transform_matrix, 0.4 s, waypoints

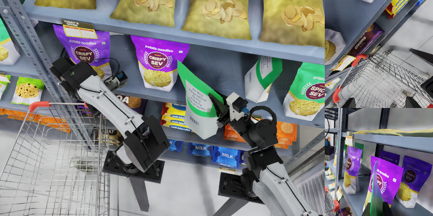R 190 -16 278, 56 80 20, 79 -59 16, 14. L 144 328 200, 34 -7 -94, -68 -71 -19, 59. Camera -294 43 1095, 45 9 -89, 20 -98 0
right matrix: -0.246 0.788 0.564 0.190 -0.069 -0.595 0.801 -0.016 0.967 0.158 0.200 0.278; gripper: 0.014
left matrix: 0.647 -0.681 0.343 0.144 -0.704 -0.706 -0.073 0.328 0.292 -0.195 -0.936 0.200; gripper: 0.059

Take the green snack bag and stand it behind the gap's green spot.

right matrix: -0.242 0.755 0.609 0.194 -0.062 -0.639 0.767 -0.022 0.968 0.148 0.202 0.276; gripper: 0.009
left matrix: 0.774 -0.532 0.342 0.134 -0.579 -0.814 0.042 0.364 0.256 -0.231 -0.939 0.217; gripper: 0.060
